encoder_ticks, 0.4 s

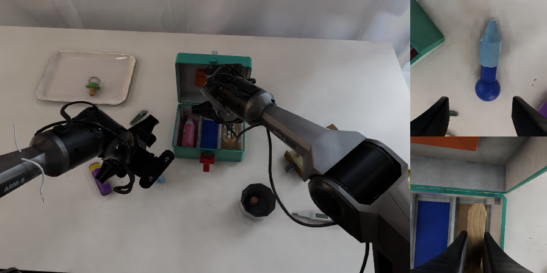R joints 33 126 -102 -20 61 48, 414 -36 85, 34 -14 -93, -2 -99 14, 13. L joints -32 88 -49 10 37 90, 295 172 96, 31 -1 -95, -76 60 -26, 57. Camera 6 10 693, 50 2 -87, 5 -100 1
2424,3483,883,1819,2737,2597,13,1688,3055,1490,2162,2472,3071,57

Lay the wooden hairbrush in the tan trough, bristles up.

2430,3483,873,1803,2746,2605,0,1734,3154,1387,2112,2574,3179,58
